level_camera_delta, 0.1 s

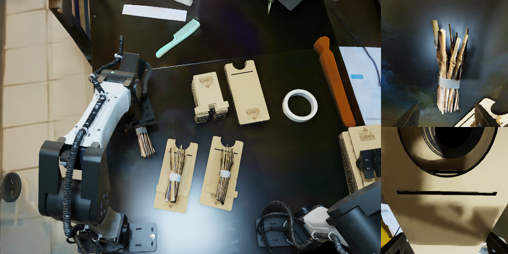R 479 824 194, 1 98 20, -99 3 -12, 89. L -146 845 303, 0 100 1, 94 0 34, 57. Camera 918, 0 94 33, 100 0 0

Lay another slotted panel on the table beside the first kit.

R480471505498479501494 L500500500500500500501
